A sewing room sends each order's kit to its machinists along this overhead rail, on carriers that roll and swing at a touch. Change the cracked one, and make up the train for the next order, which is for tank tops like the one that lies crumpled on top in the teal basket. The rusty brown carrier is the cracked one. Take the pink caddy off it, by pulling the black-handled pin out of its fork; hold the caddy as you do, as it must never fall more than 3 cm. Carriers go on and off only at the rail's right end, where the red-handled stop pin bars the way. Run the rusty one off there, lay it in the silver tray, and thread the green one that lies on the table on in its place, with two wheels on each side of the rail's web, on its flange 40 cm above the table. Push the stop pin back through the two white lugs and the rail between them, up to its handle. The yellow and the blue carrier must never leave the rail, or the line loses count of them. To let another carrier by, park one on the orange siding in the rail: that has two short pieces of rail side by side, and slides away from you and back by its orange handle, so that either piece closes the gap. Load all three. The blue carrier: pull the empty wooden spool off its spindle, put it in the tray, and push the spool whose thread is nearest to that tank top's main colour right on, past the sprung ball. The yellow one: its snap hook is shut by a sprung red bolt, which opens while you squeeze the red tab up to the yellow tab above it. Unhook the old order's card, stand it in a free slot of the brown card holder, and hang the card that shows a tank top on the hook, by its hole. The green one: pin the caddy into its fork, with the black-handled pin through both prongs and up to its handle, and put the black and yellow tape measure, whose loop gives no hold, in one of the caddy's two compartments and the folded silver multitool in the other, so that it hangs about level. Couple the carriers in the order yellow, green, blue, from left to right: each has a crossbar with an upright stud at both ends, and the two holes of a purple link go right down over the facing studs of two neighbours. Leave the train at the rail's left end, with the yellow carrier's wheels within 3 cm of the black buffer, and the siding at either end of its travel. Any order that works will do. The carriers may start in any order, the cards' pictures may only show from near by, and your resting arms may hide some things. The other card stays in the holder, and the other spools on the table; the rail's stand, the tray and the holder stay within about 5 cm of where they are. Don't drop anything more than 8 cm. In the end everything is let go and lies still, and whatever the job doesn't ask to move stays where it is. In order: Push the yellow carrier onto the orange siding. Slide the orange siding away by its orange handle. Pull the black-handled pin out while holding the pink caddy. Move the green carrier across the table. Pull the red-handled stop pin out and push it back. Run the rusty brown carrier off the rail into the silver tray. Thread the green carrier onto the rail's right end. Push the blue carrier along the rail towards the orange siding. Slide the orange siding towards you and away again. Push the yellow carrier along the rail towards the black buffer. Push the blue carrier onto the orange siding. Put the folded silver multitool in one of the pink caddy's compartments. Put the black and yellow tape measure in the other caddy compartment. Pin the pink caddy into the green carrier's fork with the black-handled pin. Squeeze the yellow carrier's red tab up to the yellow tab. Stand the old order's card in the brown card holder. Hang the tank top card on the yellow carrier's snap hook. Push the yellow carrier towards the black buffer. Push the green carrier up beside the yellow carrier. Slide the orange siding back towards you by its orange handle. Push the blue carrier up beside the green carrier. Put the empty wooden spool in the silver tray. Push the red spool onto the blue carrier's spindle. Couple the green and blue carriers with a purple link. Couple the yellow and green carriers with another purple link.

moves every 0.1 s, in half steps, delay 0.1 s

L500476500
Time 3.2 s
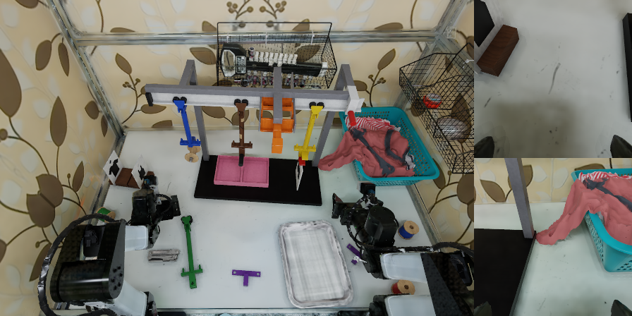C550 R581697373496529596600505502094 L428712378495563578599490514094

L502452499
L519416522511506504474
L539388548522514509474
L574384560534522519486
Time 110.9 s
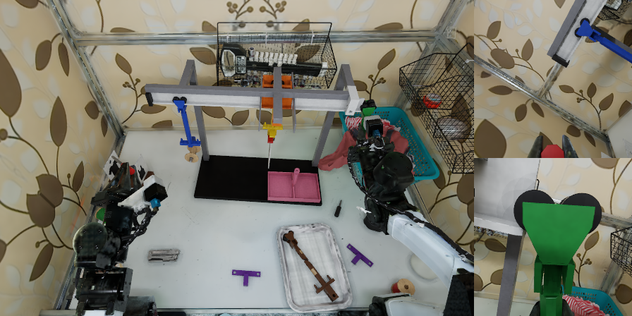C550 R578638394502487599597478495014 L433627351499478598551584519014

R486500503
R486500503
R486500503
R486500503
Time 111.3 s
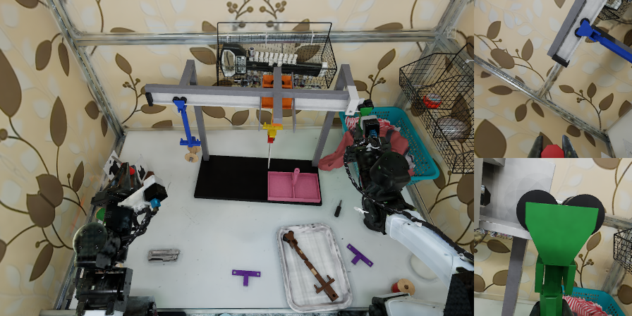C550 R576638394502487599597478495014 L433627351499478598551584519014

R485500501
R485500501
R486500503
R487500502
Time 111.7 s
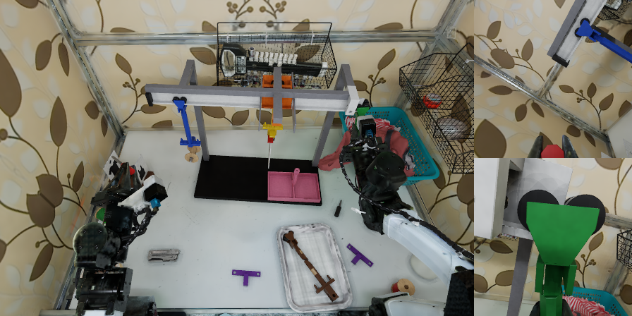C550 R574638394502487599598478495014 L433627351499478598551584519014

R490500503
R494500501
R494500501
R496500500
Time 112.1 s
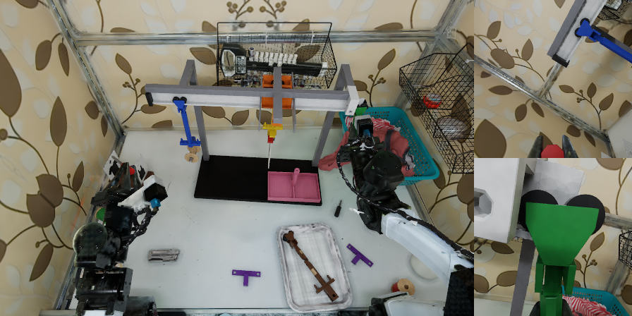C550 R573638394503487599598479494014 L433627351499478598551584519014

R496500500
R496500502
R496500502
R496500500
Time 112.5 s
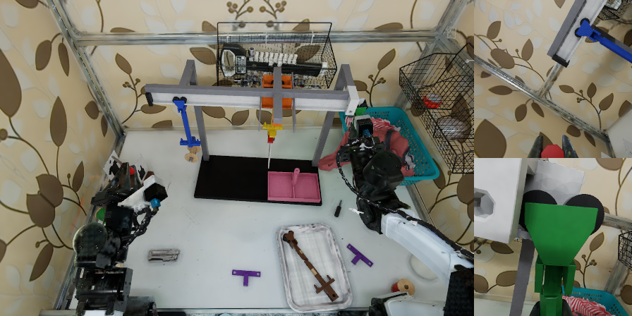C550 R573638394503486599597478494014 L433627351499478598551584519014

hold
hold
R496500502
R494500501
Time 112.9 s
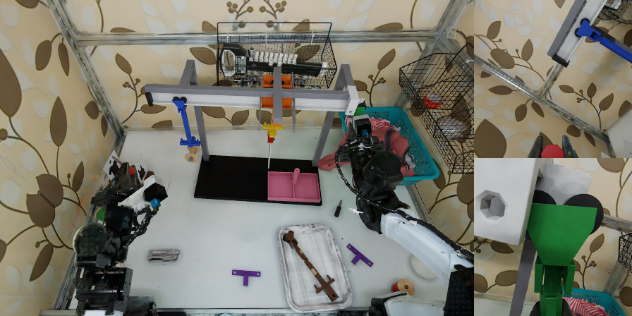C550 R572637394502486599597476494014 L433627351499478598551584519014

R487502502499500503490
R483502502
R477502502500500504490
R475502503501502506490
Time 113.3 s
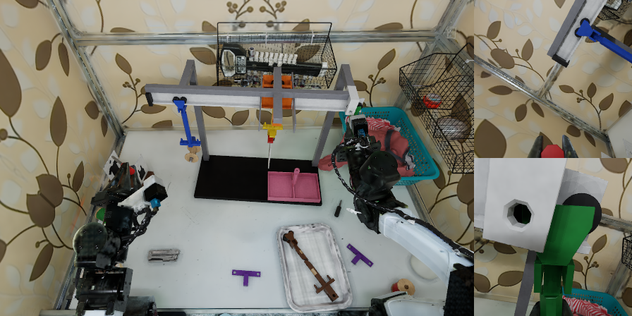C550 R569637394502487599597476495014 L433627351499478598551584519014

R474502502502502508490
R474500502500502509490
R474500502500502513490
R472500502502502517490
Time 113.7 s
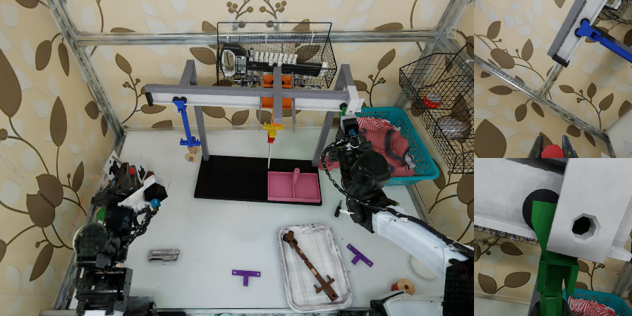C550 R564638395502486599597478495014 L433627351499478598551584519014

R470502503501502524490
R469502504501502530490
R472500502502504532490
R475500503502504532490
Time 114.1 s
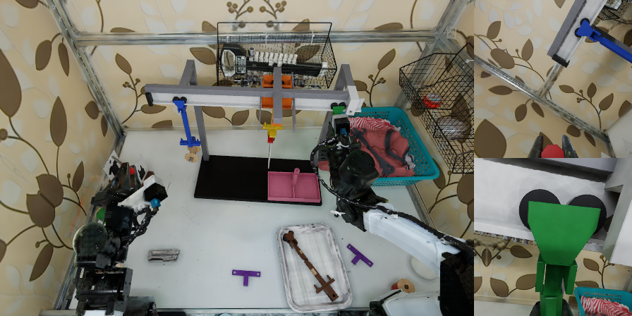C550 R557638395502487599599487496014 L433627351499478598551584519014

R485500501502504528490
R494498501502504523490
R502498499502504519490
R504498500502502513490
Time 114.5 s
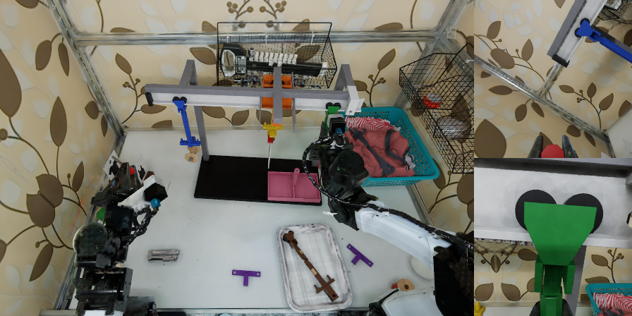C550 R554638395505487599600496495014 L433627351499478598551584519014

R503500501503500510490
R503500501502500508490
R501500502501500506490
R500502500500500504540
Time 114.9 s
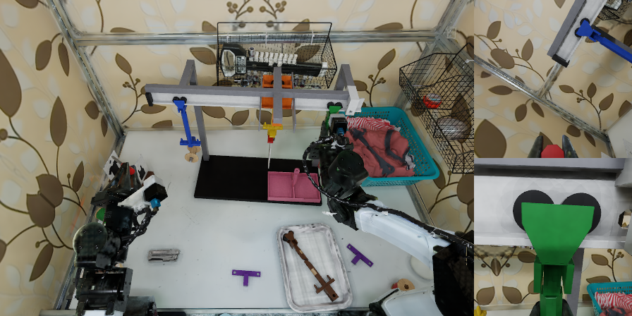C550 R554638395506486599600499494014 L433627351499478598551584519014

R500502500499500503540
R500502500498500501531
R500510500
R500514500
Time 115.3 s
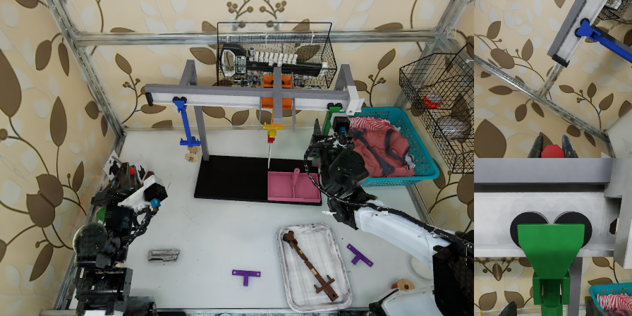C550 R555636395506484599600502494054 L433627351499478598551584519014

R498514501
R498514501
R498512501
R500510500
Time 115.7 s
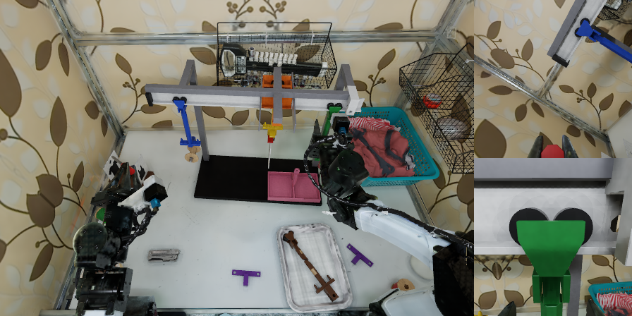C550 R555637395506485599600501494054 L433627351499478598551584519014

R500506500
hold
hold
hold
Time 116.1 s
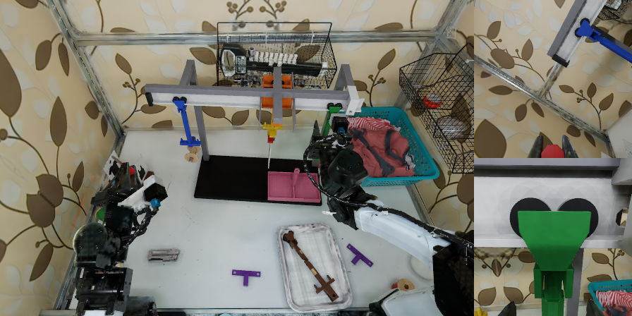C550 R554638395506486599600501494054 L433627351499478598551584519014

hold
R501506493 L513492505500506500490
R503512488 L525482510503510501490
R501512479 L553464523506522499490
R502506472501500497500 L577444531511530499490
R503494465 L607422537517538498490
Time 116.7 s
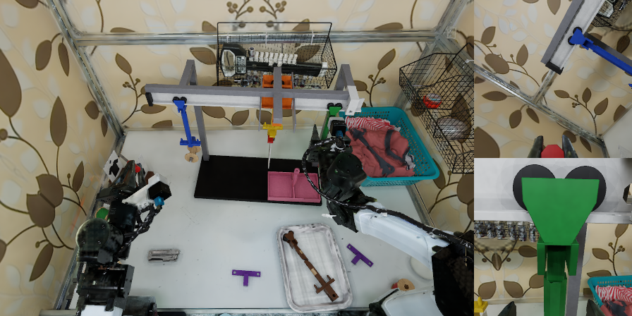C550 R554642394505489599600499495054 L440626355509479597552584513014

R505490460 L624410535521542498490
R504496454 L637406529525542497490
R503500447 L637406525526536494490
R512500425 L638408513525530492490
